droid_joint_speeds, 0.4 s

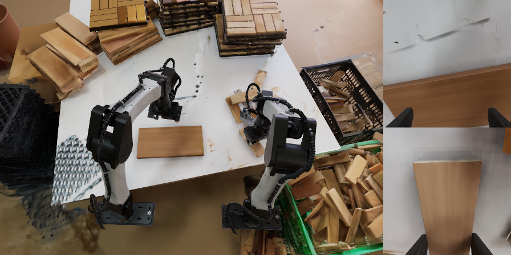R joints -8 107 66 -53 0 -35, 301 -268 27, -7 1 -100, 46 -88 -4, 45. L joints -20 114 91 -64 0 -12, 364 98 92, 5 -2 -100, -13 -99 1, 81. Camera -92 -32 871, 47 3 -88, 3 -100 -2

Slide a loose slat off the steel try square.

[0.01, 0.07, -0.07, 0.11, 0.01, -0.01, 0.67, -0.02, -0.41, -0.26, -0.03, 0.12, 0.90, 0.15]
